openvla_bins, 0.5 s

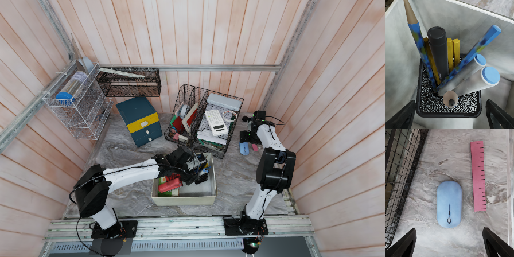R 327 73 950, 4 33 94, 100 7 -7, 84. L 8 221 829, 55 32 77, 39 71 -58, 88. Camera 886, 0 -63 -77

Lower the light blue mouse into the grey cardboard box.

128 128 128 128 128 128 223 68 107 81 118 109 114 230
